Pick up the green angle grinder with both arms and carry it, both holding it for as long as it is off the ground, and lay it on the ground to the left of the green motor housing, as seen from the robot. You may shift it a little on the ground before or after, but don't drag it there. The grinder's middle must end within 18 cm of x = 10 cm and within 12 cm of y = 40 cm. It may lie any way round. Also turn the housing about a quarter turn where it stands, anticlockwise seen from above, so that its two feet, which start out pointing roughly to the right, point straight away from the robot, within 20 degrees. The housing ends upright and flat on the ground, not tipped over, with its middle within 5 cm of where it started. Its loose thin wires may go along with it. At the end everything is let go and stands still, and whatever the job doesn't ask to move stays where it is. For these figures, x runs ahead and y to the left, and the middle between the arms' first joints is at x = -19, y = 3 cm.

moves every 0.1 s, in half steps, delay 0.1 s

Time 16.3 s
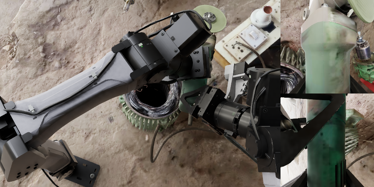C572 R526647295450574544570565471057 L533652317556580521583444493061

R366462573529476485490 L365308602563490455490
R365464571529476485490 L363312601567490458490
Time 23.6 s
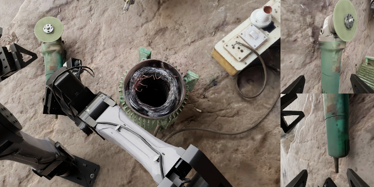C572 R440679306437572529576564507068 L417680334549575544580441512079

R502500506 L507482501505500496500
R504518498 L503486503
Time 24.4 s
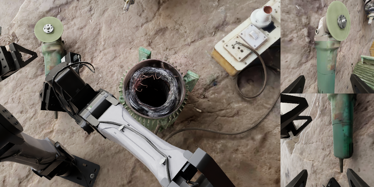C572 R440675307436570531575565508068 L419678334551573546578439510079

R501516497
R501516497
R501514497
R500510500
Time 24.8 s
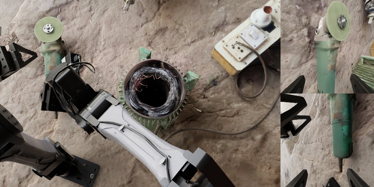C572 R440676307436570531575565508068 L419678334551573546578439510079

R500508500
R500508500
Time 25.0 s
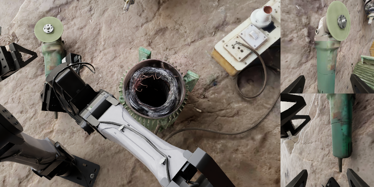C572 R440676307436570531576565508068 L419678334551573546578439510079

R500508500
R500508500
R498504501
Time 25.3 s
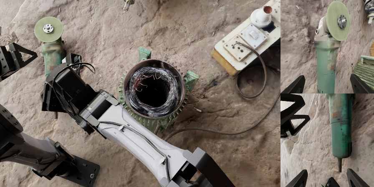C572 R441676307436571531576565508068 L419678334551573546578439510079

hold
hold
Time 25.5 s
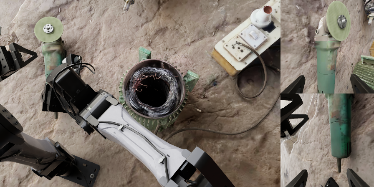C572 R441677307437571531576565508068 L419678334551573546578439510079

hold
hold
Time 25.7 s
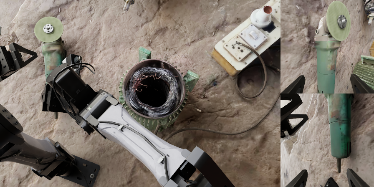C572 R441677307437571530576564508068 L419678334551573546578439510079

hold
hold
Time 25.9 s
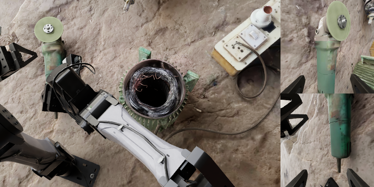C572 R441677307437571530576564508068 L419678334551573546578439510079

hold
hold
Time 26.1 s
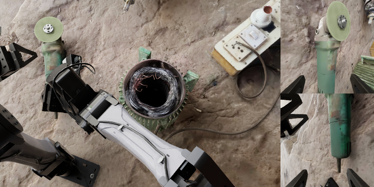C572 R441677307437571530576564508068 L419678334551573546578439510079

done
